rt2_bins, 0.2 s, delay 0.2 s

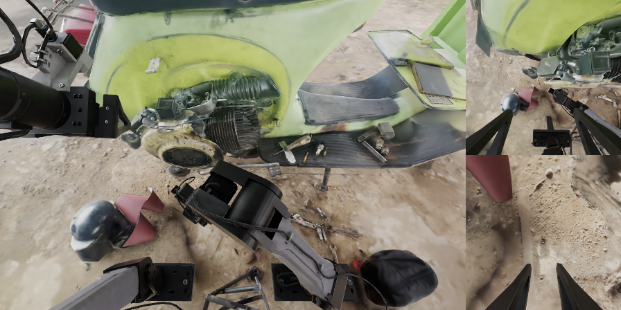R 233 163 40, 25 39 -89, 84 -54 0, 40. L 272 256 505, 48 1 -88, 0 -100 -1, 92. Camera 61 7 747, 51 -1 -86, 0 -100 1

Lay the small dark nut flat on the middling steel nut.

0 129 132 126 129 128 132 141 128 128 128 128 128 128 0
